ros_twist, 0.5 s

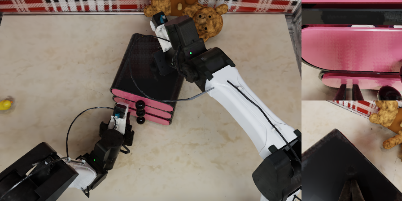R 474 -33 197, 59 33 -74, 49 -87 0, 0. L 344 80 32, 88 -27 -40, -30 -95 -2, 9. Camera 52 12 885, 37 -2 -93, -2 -100 1

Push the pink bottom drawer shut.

right_twist: {linear: {x: 0.000, y: 0.000, z: 0.000}, angular: {x: 0.00, y: 0.00, z: -0.01}}
right_gripper: {position: 0.000}
left_twist: {linear: {x: -0.002, y: 0.001, z: -0.003}, angular: {x: 0.01, y: 0.00, z: 0.01}}
left_gripper: {position: 0.008}
